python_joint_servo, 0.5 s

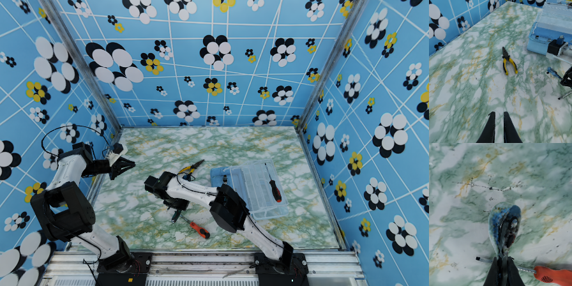R joints 65 140 125 -79 10 84, 220 99 50, 13 -14 -98, -33 -94 9, 10. L joints 28 95 74 -63 60 84, 342 314 195, 42 -75 -51, -86 -50 2, 11. Camera -114 -53 901, 63 1 -77, 1 -100 -1
right.servo_j([1.138, 2.441, 2.176, -1.372, 0.169, 1.459])
right.gripper.move(0.010)
left.servo_j([0.481, 1.663, 1.286, -1.105, 1.042, 1.460])
left.gripper.move(0.011)

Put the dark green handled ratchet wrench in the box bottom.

right.servo_j([1.009, 2.197, 2.173, -1.449, 0.150, 1.030])
right.gripper.move(0.000)
